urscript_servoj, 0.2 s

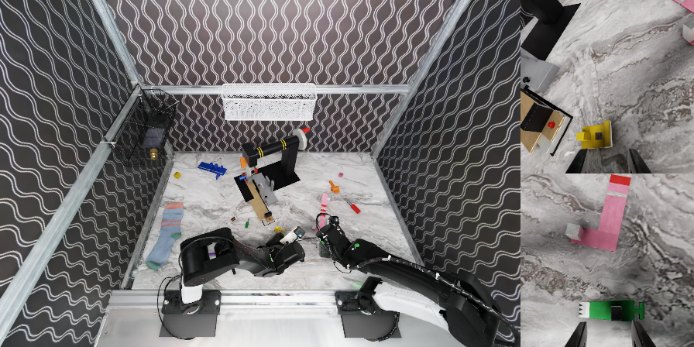R joints 44 60 24 -31 22 43, 197 -202 52, 52 -1 -86, -6 -100 -2, 34. L joints -72 107 45 13 -43 -6, 234 -31 44, 80 -23 -55, -52 -73 -45, 31. Camera -125 62 900, 63 0 -78, 0 -100 0
servoj([0.7604, 1.0453, 0.4261, -0.5452, 0.3767, 0.7449]) # right
rq_move(162) # right
servoj([-1.2486, 1.8592, 0.7791, 0.2256, -0.7574, -0.1031]) # left
rq_move(169) # left

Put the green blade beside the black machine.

servoj([0.7390, 1.1085, 0.3644, -0.4001, 0.3706, 0.7195]) # right
servoj([-1.2166, 1.9200, 0.7945, 0.2993, -0.7507, -0.0888]) # left
